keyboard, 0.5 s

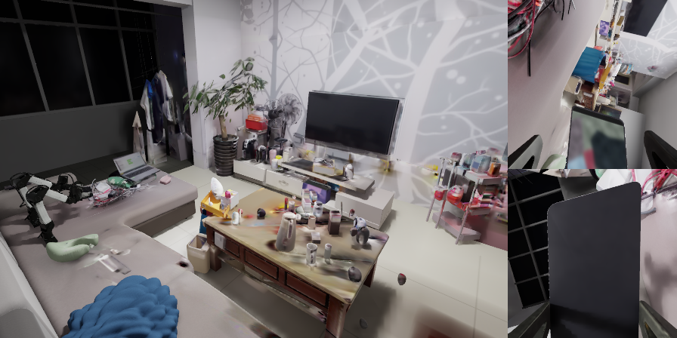R -1596 1140 2190, -44 12 89, -17 96 -22, 79. L -1621 1164 2289, 95 26 18, 21 -94 27, 94. Camera 1367, 0 39 92, 100 0 0

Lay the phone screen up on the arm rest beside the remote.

R> x41 L> d1
